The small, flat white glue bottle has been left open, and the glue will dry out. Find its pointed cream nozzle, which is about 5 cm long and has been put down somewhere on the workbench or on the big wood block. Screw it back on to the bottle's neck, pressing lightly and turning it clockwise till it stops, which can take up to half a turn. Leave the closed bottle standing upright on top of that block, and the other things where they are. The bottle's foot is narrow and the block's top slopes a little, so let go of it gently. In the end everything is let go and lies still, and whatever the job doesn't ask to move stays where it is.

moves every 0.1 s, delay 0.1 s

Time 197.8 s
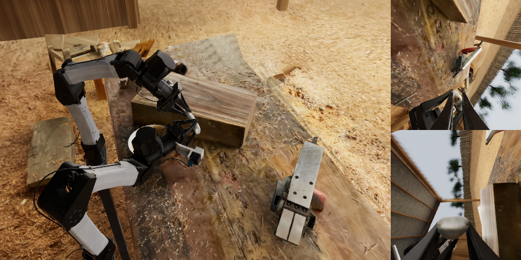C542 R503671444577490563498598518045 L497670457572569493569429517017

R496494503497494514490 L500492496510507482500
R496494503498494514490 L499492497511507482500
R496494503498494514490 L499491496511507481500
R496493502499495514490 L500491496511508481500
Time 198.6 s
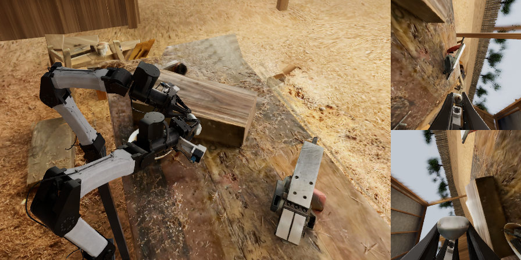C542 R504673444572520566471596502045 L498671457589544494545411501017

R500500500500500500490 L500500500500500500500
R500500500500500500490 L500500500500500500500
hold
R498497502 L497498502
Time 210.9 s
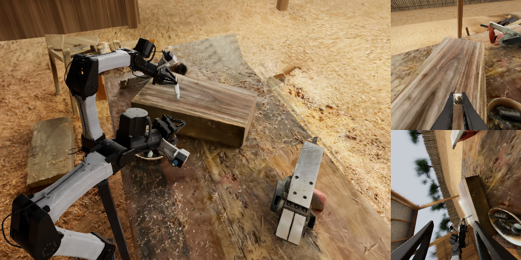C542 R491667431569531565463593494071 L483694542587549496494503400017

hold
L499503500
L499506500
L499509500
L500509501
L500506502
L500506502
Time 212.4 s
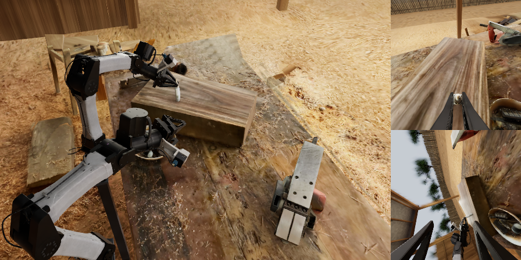C542 R491667431569531565463593494071 L483697541588547496493504400023

hold
hold
hold
hold
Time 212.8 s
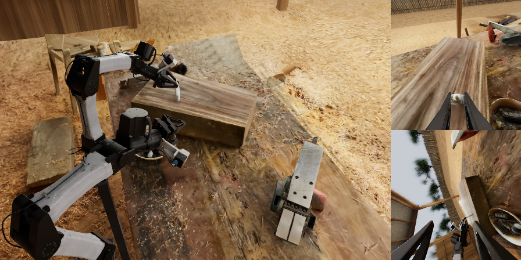C542 R491667431569531565463593494071 L483697541588547495493504400024

hold
L499499502500499500521
L498499502500499500521
L496498502500499500512
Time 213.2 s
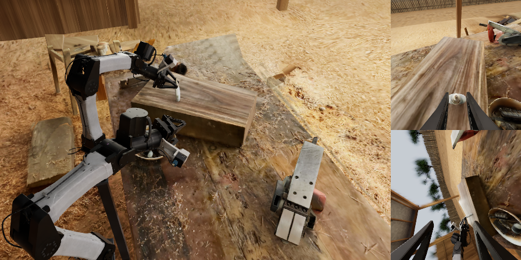C542 R491667431569531565463593494071 L483697541588548495493504400044

L495498502
L488497502
L482495502
L473489502
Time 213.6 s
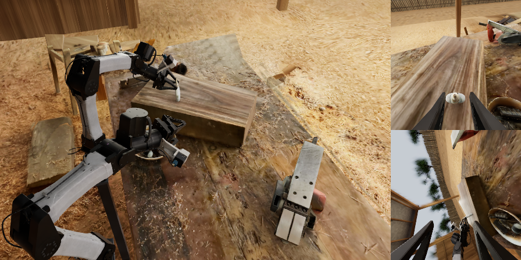C542 R491667431569531565463593494071 L482698541587549495492503400044

L468484502
L470479499502501498500
L479479495502502497500
L477472492502503497500
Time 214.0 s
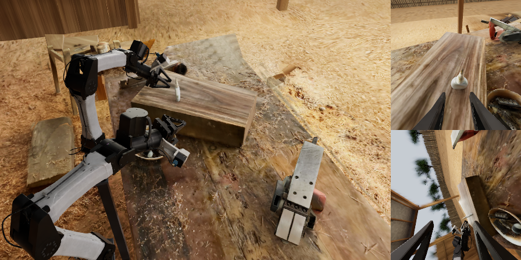C542 R491667431569531565464593494071 L474696544587550497494503400044

L471467491501502497500
L475470493501501497500
L483479490501501497500
L493488488499502497500
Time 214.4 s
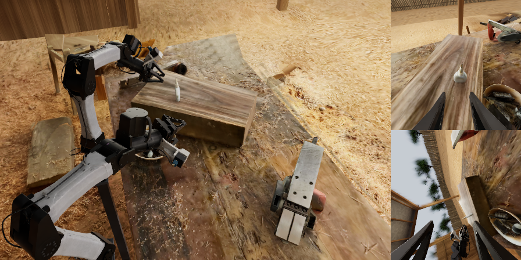C542 R491667431569531565464593494071 L467690545587549498495505400044

L496492490499502497500
L498492492499502497500
L498492493
L499493494
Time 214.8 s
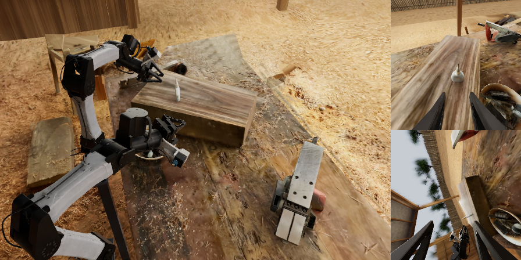C542 R491667431569531565464593494071 L467689543588548495492503400044

L499494496
L499496498
hold
L499502501
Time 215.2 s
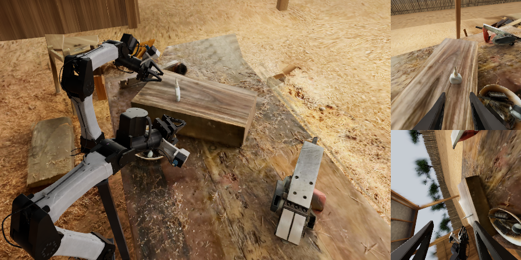C542 R491667431569531565464593494071 L467687542588546495492504400044

L499503501
L499503501
L499503501
L499503501
L499503501
L500503500
L500503500
L500502500
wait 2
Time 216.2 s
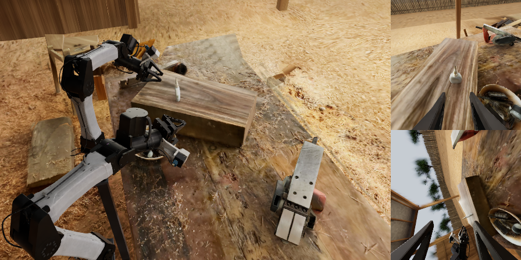C542 R491667431569531565464593494071 L466688542588547495492504400044

hold
hold
hold
hold
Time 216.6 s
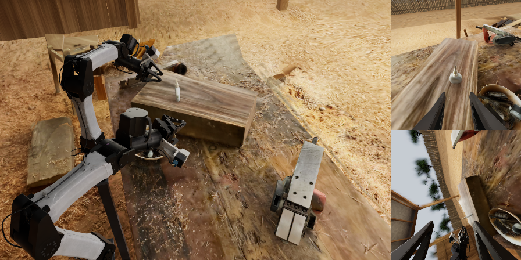C542 R491667431569531565464593494071 L466688542588547495492504400044

hold
hold
hold
hold
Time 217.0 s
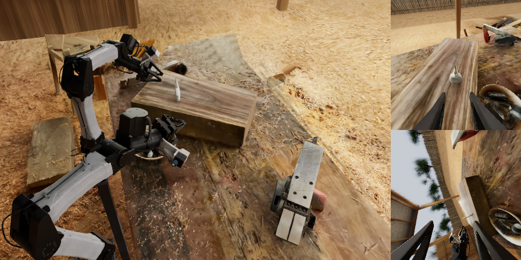C542 R491667431569531565464593494071 L466688542588547495492504400044

hold
hold
hold
hold
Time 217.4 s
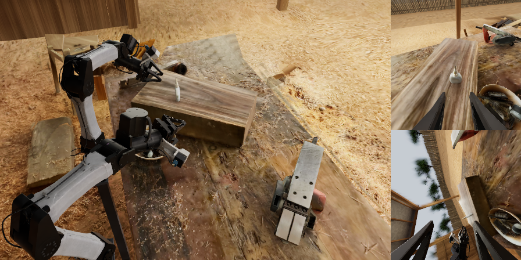C542 R491667431569531565464593494071 L466688542588547495492504400044

done
